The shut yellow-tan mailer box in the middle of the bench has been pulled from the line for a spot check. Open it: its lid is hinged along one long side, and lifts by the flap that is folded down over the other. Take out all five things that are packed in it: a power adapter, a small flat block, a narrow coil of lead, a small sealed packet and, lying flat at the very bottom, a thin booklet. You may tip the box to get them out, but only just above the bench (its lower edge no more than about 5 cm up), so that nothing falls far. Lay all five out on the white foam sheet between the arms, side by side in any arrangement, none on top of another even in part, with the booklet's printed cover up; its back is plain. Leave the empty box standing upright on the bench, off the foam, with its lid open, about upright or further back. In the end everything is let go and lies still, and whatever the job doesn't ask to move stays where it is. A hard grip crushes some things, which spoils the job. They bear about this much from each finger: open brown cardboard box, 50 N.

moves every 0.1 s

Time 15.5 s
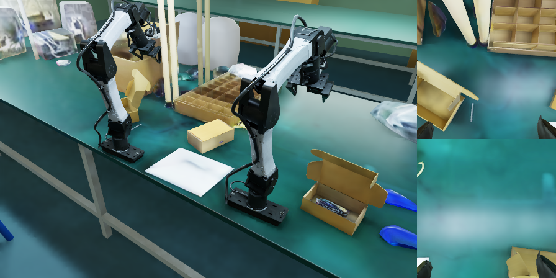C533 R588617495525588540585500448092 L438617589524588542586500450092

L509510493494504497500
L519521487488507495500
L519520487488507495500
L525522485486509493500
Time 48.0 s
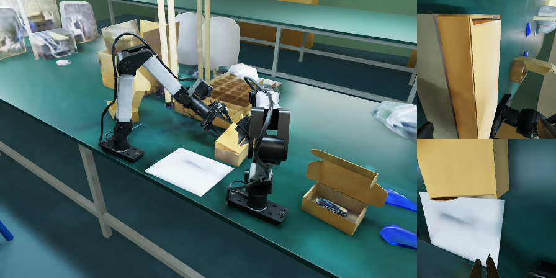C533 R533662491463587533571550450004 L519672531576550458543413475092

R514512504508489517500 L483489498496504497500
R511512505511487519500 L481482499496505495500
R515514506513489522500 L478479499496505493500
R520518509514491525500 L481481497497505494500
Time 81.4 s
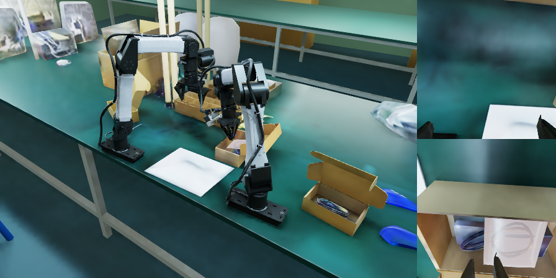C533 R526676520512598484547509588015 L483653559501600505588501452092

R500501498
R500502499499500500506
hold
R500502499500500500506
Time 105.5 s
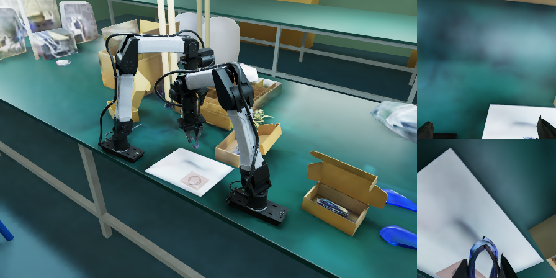C533 R485674513505600499593496535027 L483653559501600505588501452092

R471516506498498499500
R468519507498497499500
R475527503498498498500
R483530502
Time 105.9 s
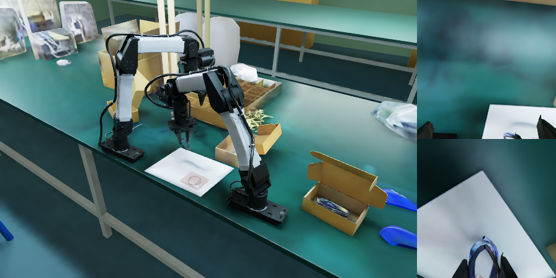C533 R476679516505600499592496540027 L483653559501600505588501452092

R488531501
R491523502
R494520501
R495519501
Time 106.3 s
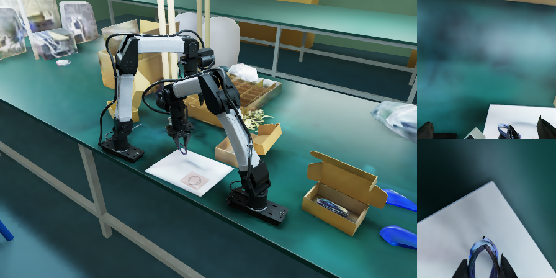C533 R474685517505600498592496540027 L483653559501600505588501452092

R495521500
R497521498
R499521496498501498500
R500521496498501498500
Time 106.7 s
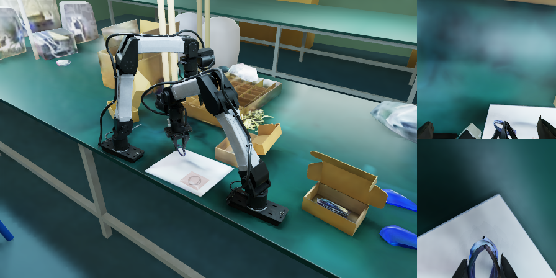C533 R472687518504600500592497539027 L483653559501600505588501452092

R501522495497501498500
R502524493497501497500
R504522492496501496500
R505519491496501496500
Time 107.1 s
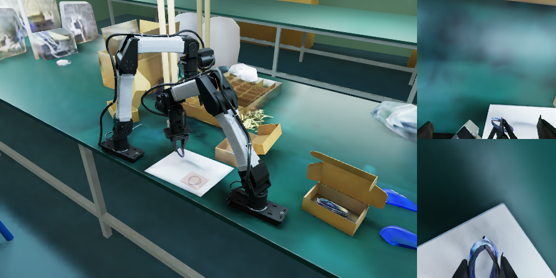C533 R471689519503600500592497539027 L483653559501600505588501452092

R505517491496501496500
R505516491497501496500
R505516491497501496500
R505516491497501496500
